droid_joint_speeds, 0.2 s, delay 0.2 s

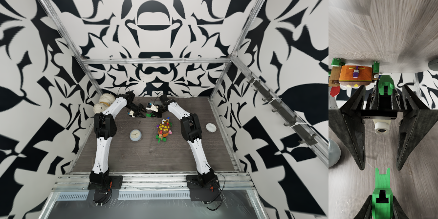R joints 25 140 121 -43 -39 -51, 469 36 81, 5 73 -68, 100 -6 1, 26. L joints -10 142 129 -69 43 -98, 470 100 88, -6 -69 -72, 100 -7 -1, 53. Camera -54 -57 801, 63 -1 -78, -1 -100 1

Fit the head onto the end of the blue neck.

[0.00, 0.00, 0.00, 0.00, 0.00, 0.00, 1.00, -0.04, -0.01, -0.10, 0.13, 0.00, -0.05, 0.41]
